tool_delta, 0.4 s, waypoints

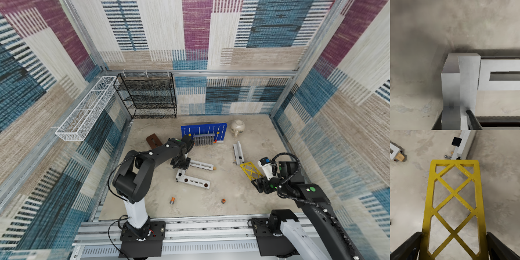R 315 688 238, -25 85 47, 94 10 32, 77. L -89 770 341, 0 100 1, 97 0 -26, 26. Camera 799, -1 77 63, 100 1 0

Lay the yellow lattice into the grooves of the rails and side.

R508467513526510456460 L498500507500499499500
